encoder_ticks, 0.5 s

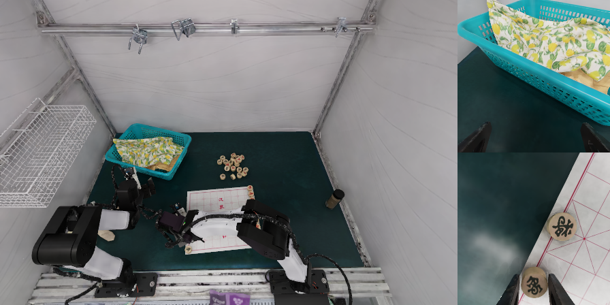R joints 72 117 78 -35 14 40, 175 102 22, 31 18 -93, 50 -87 0, 29. L joints -1 89 21 43 -13 -7, 376 330 79, 88 21 -42, 24 -97 1, 93. Camera -127 -52 872, 64 -1 -77, -2 -100 0
2863,3383,2936,1654,2211,2500,29,2033,3056,2282,2533,1897,1973,93

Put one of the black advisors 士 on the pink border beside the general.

2857,3318,2947,1639,2209,2497,34,2033,3056,2282,2533,1897,1973,93
